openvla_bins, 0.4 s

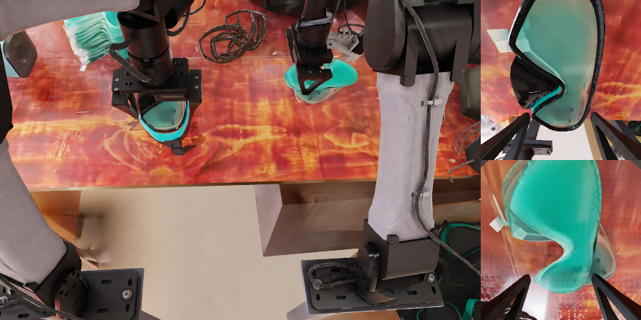R 134 -187 731, -4 51 86, 11 86 -50, 92. L -135 -89 594, -4 50 87, 100 -5 8, 92. Camera 558, 3 -49 -87

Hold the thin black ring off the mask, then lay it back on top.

127 127 129 129 127 128 240 128 128 128 128 128 128 242
